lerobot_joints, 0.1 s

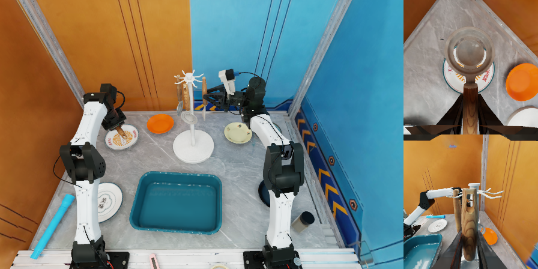R joints 7 123 105 30 -75 15, 503 -77 353, 14 99 6, 99 -14 -3, 23. L joints 2 142 146 -76 -7 -36, 541 343 131, 31 13 -94, 62 -78 10, 23. Camera -124 -54 868, 64 0 -77, -1 -100 0
{"right_j1.pos": 6.8, "right_j2.pos": 122.6, "right_j3.pos": 104.9, "right_j4.pos": 30.3, "right_j5.pos": -74.6, "right_j6.pos": 14.6, "right_grip.pos": 26, "left_j1.pos": 1.9, "left_j2.pos": 142.0, "left_j3.pos": 145.7, "left_j4.pos": -75.9, "left_j5.pos": -6.7, "left_j6.pos": -36.2, "left_grip.pos": 25}

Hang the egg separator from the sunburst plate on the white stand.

{"right_j1.pos": 6.8, "right_j2.pos": 122.6, "right_j3.pos": 104.9, "right_j4.pos": 30.3, "right_j5.pos": -74.6, "right_j6.pos": 14.6, "right_grip.pos": 20, "left_j1.pos": 1.6, "left_j2.pos": 142.9, "left_j3.pos": 148.6, "left_j4.pos": -78.3, "left_j5.pos": -6.8, "left_j6.pos": -36.5, "left_grip.pos": 18}
